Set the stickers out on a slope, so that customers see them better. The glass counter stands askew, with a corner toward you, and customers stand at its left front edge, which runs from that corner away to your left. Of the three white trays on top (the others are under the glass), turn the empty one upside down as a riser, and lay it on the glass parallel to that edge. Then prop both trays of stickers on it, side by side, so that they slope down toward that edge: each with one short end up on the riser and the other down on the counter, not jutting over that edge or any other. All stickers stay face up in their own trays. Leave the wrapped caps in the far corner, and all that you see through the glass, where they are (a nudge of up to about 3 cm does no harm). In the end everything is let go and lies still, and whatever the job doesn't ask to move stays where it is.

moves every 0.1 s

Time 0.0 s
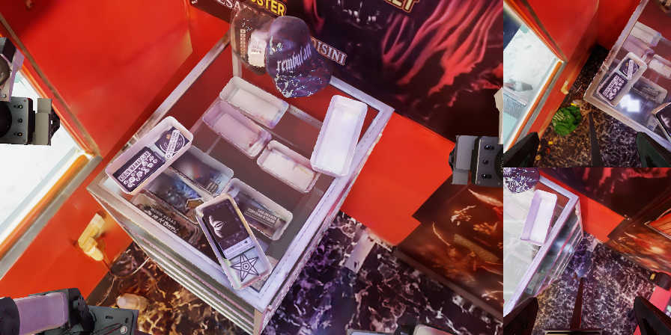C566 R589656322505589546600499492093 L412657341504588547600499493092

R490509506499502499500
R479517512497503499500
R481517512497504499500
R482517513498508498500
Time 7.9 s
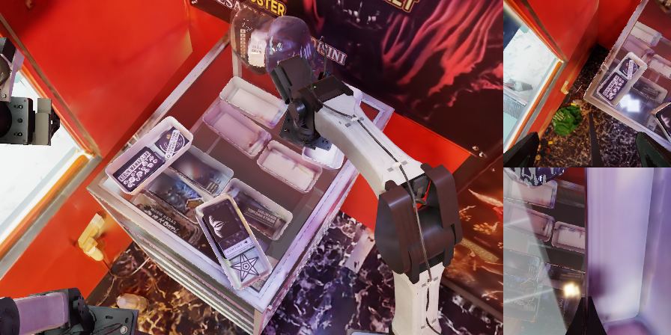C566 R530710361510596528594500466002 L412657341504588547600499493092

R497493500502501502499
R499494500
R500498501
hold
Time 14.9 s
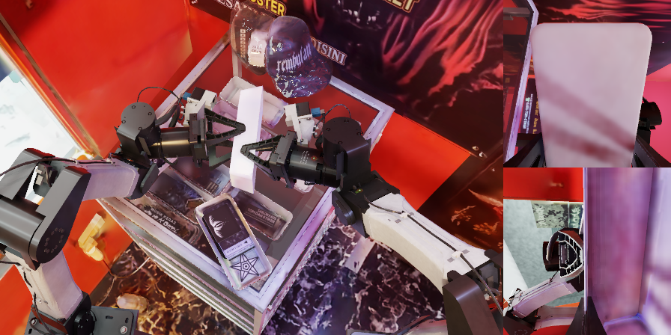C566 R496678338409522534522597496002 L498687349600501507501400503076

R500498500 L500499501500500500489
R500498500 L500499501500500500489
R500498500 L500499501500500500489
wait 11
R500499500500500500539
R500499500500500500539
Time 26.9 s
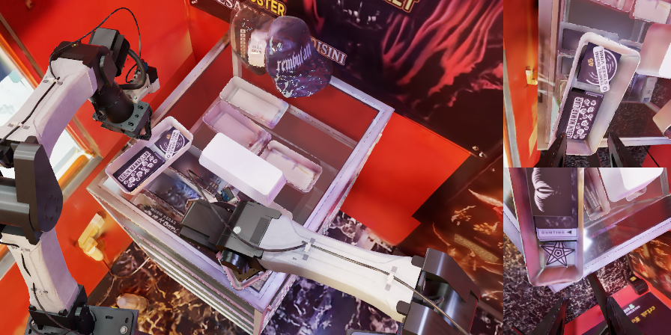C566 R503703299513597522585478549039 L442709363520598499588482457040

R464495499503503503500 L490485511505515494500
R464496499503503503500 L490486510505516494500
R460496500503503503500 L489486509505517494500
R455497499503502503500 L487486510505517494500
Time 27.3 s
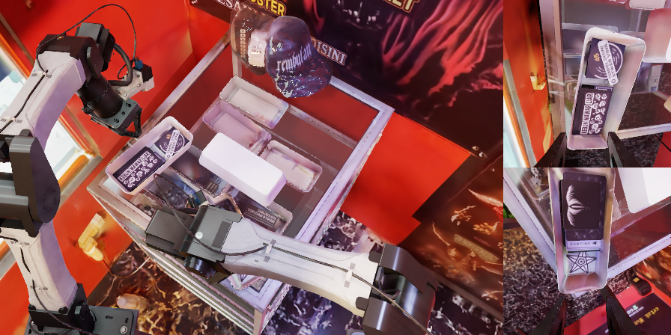C566 R491704298513597522585478548039 L437708364521598496581480445040

R464498499502502502500 L489487510505515494500
R477504502502502502500 L496495509505512495500
R484508505503503503500 L502502508505510495500
R488510506502502503500 L504505506504507495500
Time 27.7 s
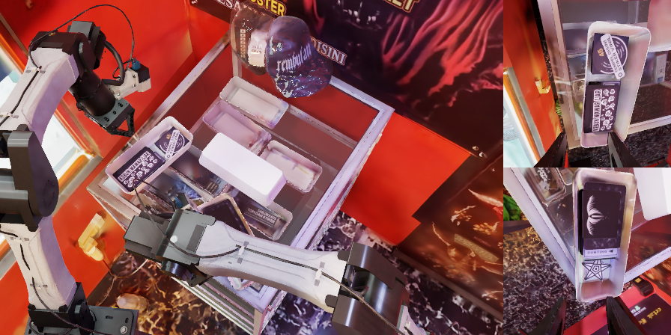C566 R485707298513597522585478547039 L434709365522597495574480436040

R490511505502502502500 L504507504503506495500
R493511504 L504508500501504495500
R496511504 L504507500501504496500
R496511504 L504505501501503496500
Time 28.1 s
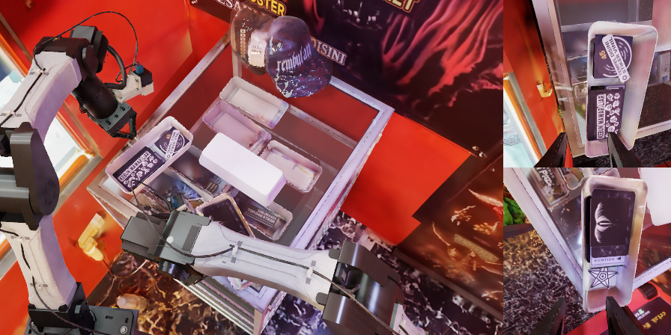C566 R482710299511597523586479547039 L434712366522597495572480434040

R497510504 L504505501501503496500
R497511503 L504505501501503496500
R498510503 L504504500501503496500
R499508503 L504501501501502496500
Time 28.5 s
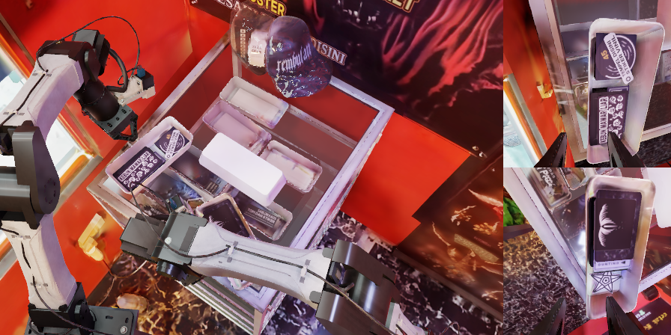C566 R481713299511597523586479547039 L434715366522597495571480433040

R500505503 L504499501501502496500
R499503502 L504498501501502496500
R499503502 L504497501501502496500
R499503502 L504497501501501496500
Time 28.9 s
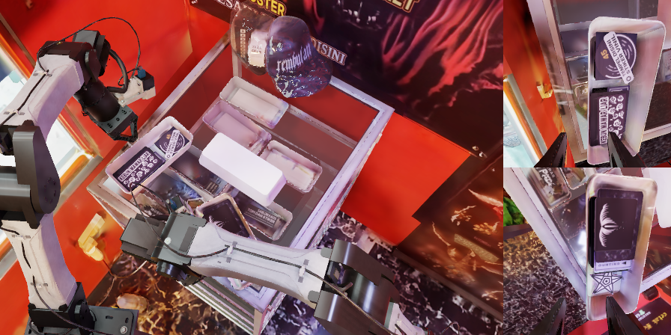C566 R481713299511597523586479547039 L434715366523597494571480432040

R499502502 L504497501501501496500
R500501502 L503497501501501496500
L502497501501501497500
R500499502 L501498501
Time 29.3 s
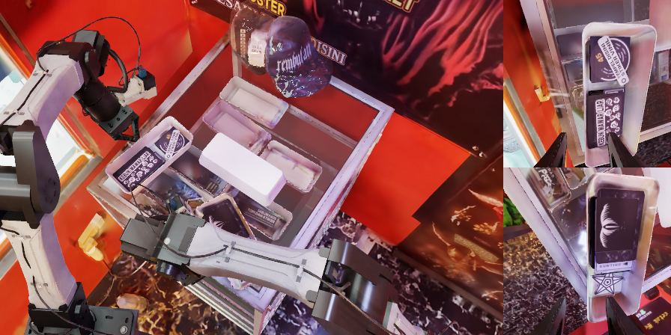C566 R481714299512597523586479546039 L436715366526596494569478431040

L499498501
L499498501
L499499501
hold
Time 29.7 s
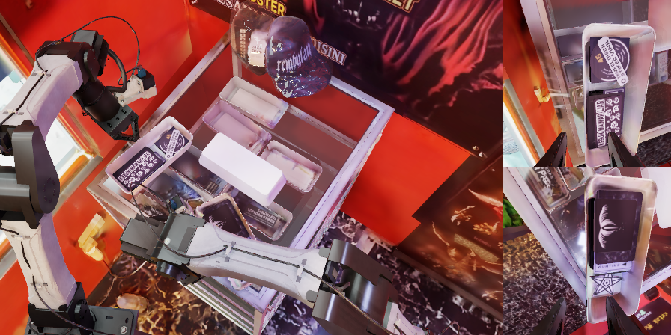C566 R481714299512596524586478546039 L435715366526596494569477431040

hold
R499512504 L502510503
R499524508 L506521505500499500500
R503535508 L509533501
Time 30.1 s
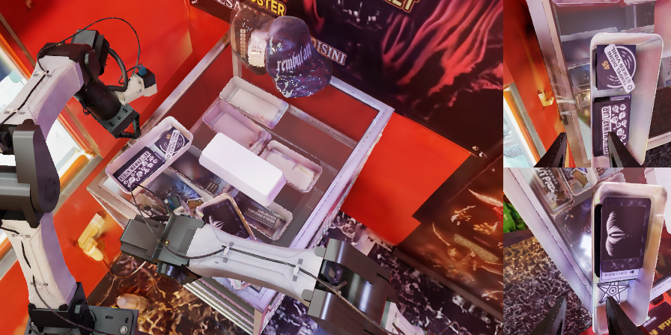C566 R479718301509596525587480546039 L436718369527596498569480430040

R509539509499498497500 L511540495496498500500
R509525507499498497500 L509529493496498501500
R507511504499498497500 L508514493496499501500
R503501502 L507505496
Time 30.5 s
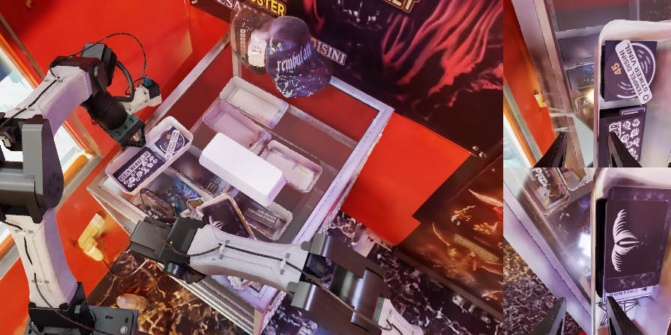C566 R481726302511596524587479545039 L436726368527596497569479431040

R502500502 L506503497
R502500502 L505503497
R502500502 L505503497
R502500502500498500460 L504503497498499500460
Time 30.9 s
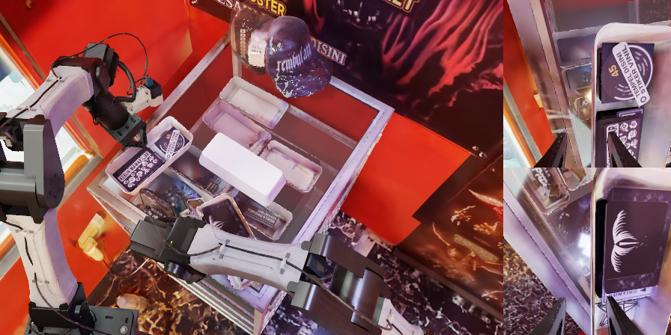C566 R481726302511596524586478546027 L437726367526596496569478431026

R501500501500499500460 L502503498499499500460
R501499500500499500486 L500503498499499500486
L499503498
L500502498
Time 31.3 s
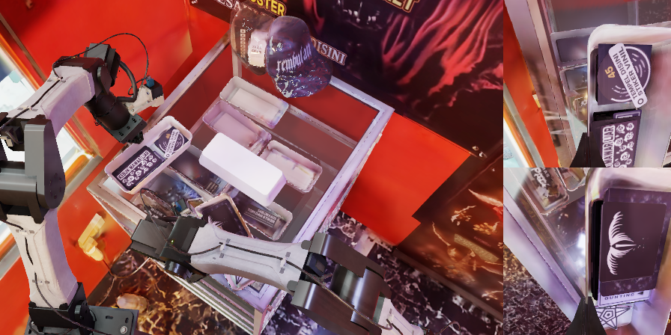C566 R482727303512596525586478547002 L438726367527596496570478432001

L500502498
L499502498
L499502499
R498486500500500503499 L500484501503500500499
R496474501502500507499 L501465503507500500499
R497459501501496506499 L506445497503500500499
R498444502501492505499 L511424494500500501499
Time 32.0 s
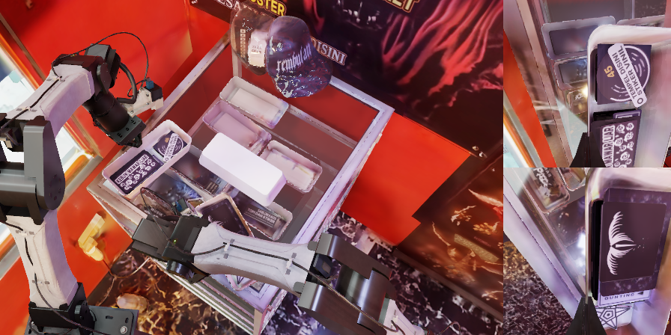C566 R483723302512596524584478549002 L438722363526596488570473434001

R495451503502493505499 L510431506506500500499
R489459506503494507499 L507448517512500499499
R491467505502495505499 L501467511509499499499
R493470504501495504499 L499474508507500499499
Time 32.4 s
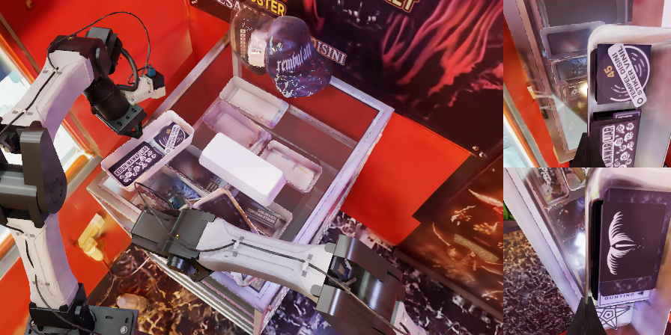C566 R484716302511597524580477555002 L441713364525596490570474434001

R492470504502496504499 L499475509508500499499
R492470504502496505499 L500475509508500499499
R492469504502496505499 L500478508507500499499
R493469504502496505499 L499482505506500499499
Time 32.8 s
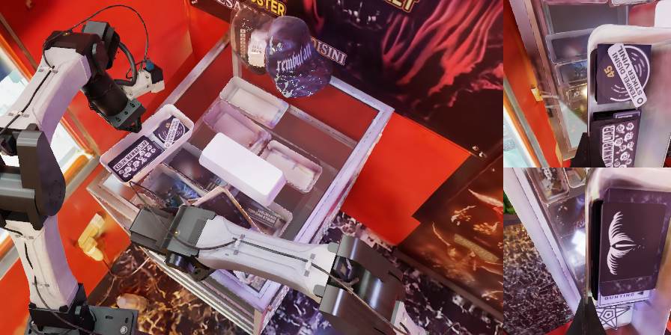C566 R485713302512597523577476559002 L441708365526596494570477433001

R492470504502497506499 L499489503503500500499
R491473504503499506499 L500497500
R491476504503500507499
R491477504503501507499 L499503500
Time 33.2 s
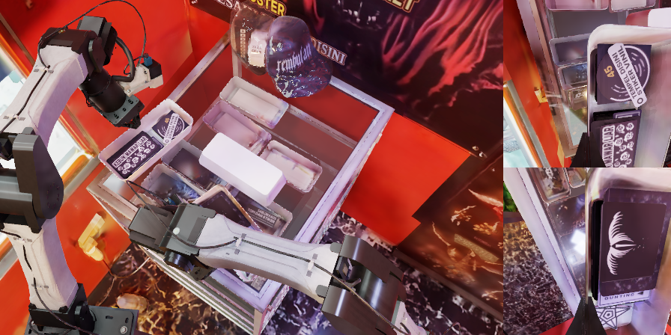C566 R485712302512597523575476561002 L441706366526596496570479432001

R492478504502501506499 L499503499
R493478504502501506499 L500503499
R493481504502501506499 L500503499
R496488502502501504499 L499503499
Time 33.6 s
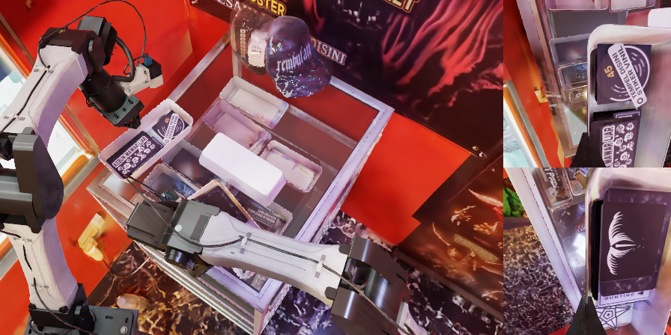C566 R483707303508597525577478561002 L441706366526596496570479432001

R498495501 L499502499
L500502499
L500502500
L500502500
R500502500 L500502500
R500502500 L500502500
R500502500 L500502500
L500502500
R500502500
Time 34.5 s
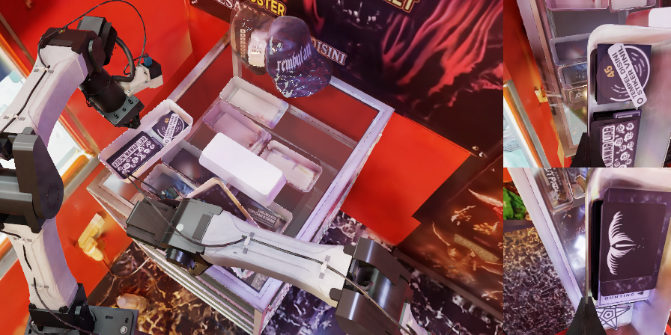C566 R483706303507597525577479560002 L441706366526597496570479432001

R500502500
hold
hold
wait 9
R504502501500493499499
